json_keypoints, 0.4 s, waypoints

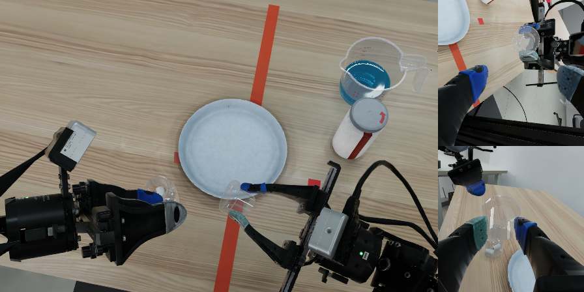R 195 -13 164, 26 96 8, 95 -27 18, 24. L 169 71 193, 38 -85 -36, -33 -48 81, 66. Camera 57 -6 656, 38 6 -92, 15 -99 0
{"right": {"points": [163.4, -128.7, 155.0, 173.9, -7.3, 160.5, 215.4, -19.2, 168.4]}, "left": {"points": [124.1, 173.8, 235.6, 155.3, 50.5, 227.4, 183.2, 92.1, 157.7]}}

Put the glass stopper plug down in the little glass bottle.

{"right": {"points": [166.4, -116.9, 150.6, 182.4, 1.6, 167.8, 209.6, -6.4, 173.4]}, "left": {"points": [129.8, 163.0, 224.6, 166.1, 41.1, 227.3, 192.8, 76.8, 155.5]}}
